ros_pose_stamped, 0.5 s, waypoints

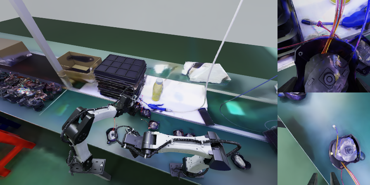R 88 11 138, 28 23 -93, 65 -76 0, 17. L 396 41 87, 56 -45 -70, -62 -78 0, 77. Camera -118 -3 831, 68 1 -73, 4 -100 2
right_pose: {position: {x: 0.0881, y: 0.0113, z: 0.1380}, orientation: {x: -0.923, y: -0.338, z: -0.175, w: 0.062}}
right_gripper: {position: 0.0175}
left_pose: {position: {x: 0.3955, y: 0.0413, z: 0.0875}, orientation: {x: 0.869, y: -0.304, z: 0.368, w: 0.129}}
left_gripper: {position: 0.0767}

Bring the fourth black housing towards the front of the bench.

right_pose: {position: {x: 0.0879, y: 0.0113, z: 0.1380}, orientation: {x: -0.923, y: -0.338, z: -0.174, w: 0.063}}
right_gripper: {position: 0.0176}
left_pose: {position: {x: 0.3893, y: 0.0461, z: 0.1035}, orientation: {x: 0.870, y: -0.304, z: 0.367, w: 0.129}}
left_gripper: {position: 0.0648}
